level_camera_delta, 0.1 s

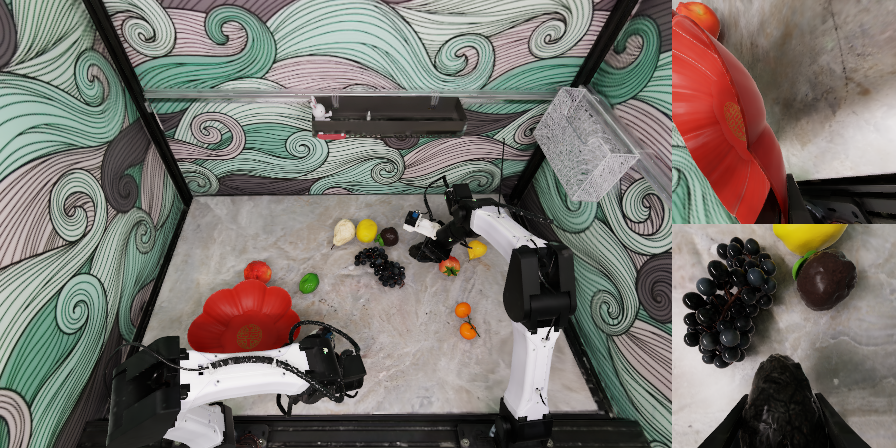R 247 804 575, -41 90 17, 46 4 89, 51. L -124 772 250, -43 79 43, 58 61 -54, 5. Camera 883, 0 76 64, 100 0 0

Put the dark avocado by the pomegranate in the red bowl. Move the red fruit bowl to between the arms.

R489459488504500501460 L524499487502524502495
